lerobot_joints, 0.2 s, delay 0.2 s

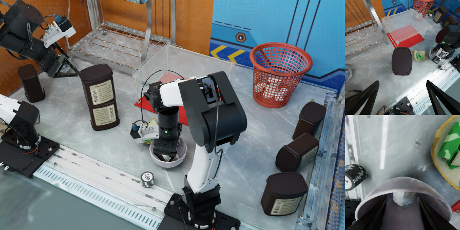R joints 51 82 44 -51 0 -54, 138 -136 37, 2 1 -100, 97 26 2, 61. L joints -62 40 66 -73 -20 -23, 132 180 276, 60 -40 -69, -54 -84 2, 94. Camera -437 -434 807, 66 32 -68, 44 -90 0
{"right_j1.pos": 50.7, "right_j2.pos": 81.9, "right_j3.pos": 44.5, "right_j4.pos": -51.3, "right_j5.pos": 0.0, "right_j6.pos": -54.2, "right_grip.pos": 64, "left_j1.pos": -62.3, "left_j2.pos": 40.3, "left_j3.pos": 65.6, "left_j4.pos": -73.0, "left_j5.pos": -20.2, "left_j6.pos": -22.8, "left_grip.pos": 99}

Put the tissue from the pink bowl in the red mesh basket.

{"right_j1.pos": 50.5, "right_j2.pos": 83.4, "right_j3.pos": 43.8, "right_j4.pos": -49.3, "right_j5.pos": -0.4, "right_j6.pos": -53.9, "right_grip.pos": 65, "left_j1.pos": -59.6, "left_j2.pos": 40.1, "left_j3.pos": 63.4, "left_j4.pos": -70.7, "left_j5.pos": -18.6, "left_j6.pos": -20.5, "left_grip.pos": 100}
